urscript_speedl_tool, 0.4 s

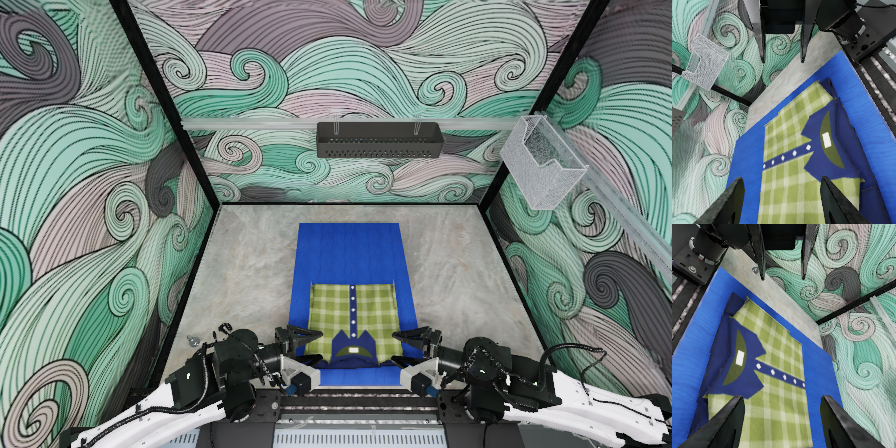R 136 675 217, -88 29 37, 2 -77 64, 55. L -42 674 220, 90 29 33, -1 77 -64, 55. Camera 899, 0 76 65, 100 0 0

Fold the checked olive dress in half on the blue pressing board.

halt
